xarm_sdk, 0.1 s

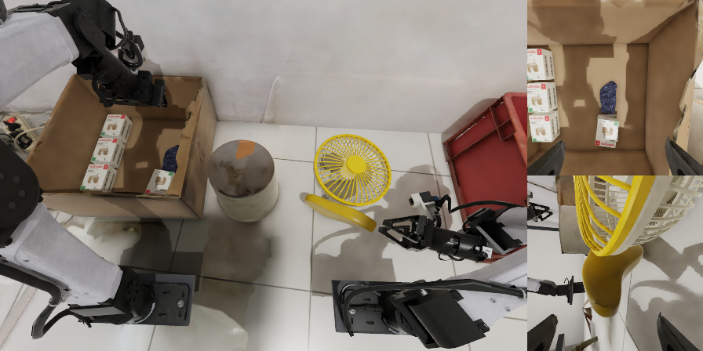R 184 -309 112, 31 91 -30, 2 -32 -95, 90. L 433 303 283, 32 3 -95, -2 -100 -4, 88. Camera 49 -1 724, 41 2 -91, 3 -100 -1
right.set_servo_cartesian([184.3, -308.5, 111.5, -107.3, -6.5, -16.6])
right.set_gripper_position(836)
left.set_servo_cartesian([432.8, 302.9, 283.5, -177.8, -18.4, -2.0])
left.set_gripper_position(813)

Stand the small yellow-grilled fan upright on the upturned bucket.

right.set_servo_cartesian([185.4, -302.2, 113.1, -106.1, -6.3, -17.0])
right.set_gripper_position(849)
left.set_servo_cartesian([432.7, 302.9, 283.4, -177.8, -18.4, -2.0])
left.set_gripper_position(823)
